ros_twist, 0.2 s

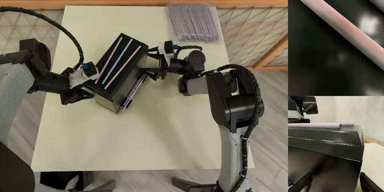R 474 4 114, 17 98 8, 99 -16 -3, 78. L 356 197 118, 16 -56 -82, -95 -30 2, 41. Camera 107 33 660, 38 -4 -92, -4 -100 3

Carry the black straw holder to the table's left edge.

right_twist: {linear: {x: -0.070, y: 0.051, z: 0.016}, angular: {x: -0.04, y: -0.11, z: 0.37}}
right_gripper: {position: 0.077}
left_twist: {linear: {x: 0.019, y: -0.025, z: 0.026}, angular: {x: -0.15, y: -0.12, z: -0.07}}
left_gripper: {position: 0.040}
